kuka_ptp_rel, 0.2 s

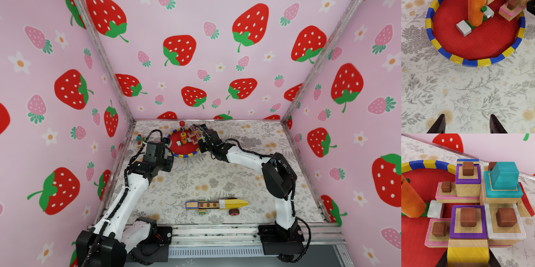R joints 42 118 86 -4 14 9, 452 56 146, 74 35 -57, 44 -90 2, 30. L joints -12 63 52 -39 1 2, 297 233 193, 62 -17 -77, -26 -96 0, 43. Camera -114 86 904, 63 -2 -78, -2 -100 2

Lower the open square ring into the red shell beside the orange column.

R: PTP_REL {A1 0.44, A2 0.59, A3 -0.33, A4 0.83, A5 0.68, A6 0.40}
R: GRIP(0.0)
L: GRIP(44.1)
